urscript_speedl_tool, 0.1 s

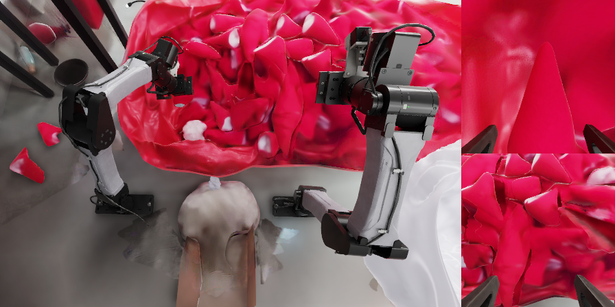R 248 481 347, 2 73 69, 100 0 -2, 80. L -202 775 520, 19 95 23, 98 -20 3, 91. Camera 854, -1 94 33, 100 1 0

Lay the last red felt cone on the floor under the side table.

speedl(in_tool([0.000, 0.000, 0.000, 0.00, 0.00, 0.00]), a=5) # right
rq_move(30) # right
speedl(in_tool([0.003, 0.002, -0.002, 0.00, 0.00, 0.00]), a=5) # left
rq_move(0) # left
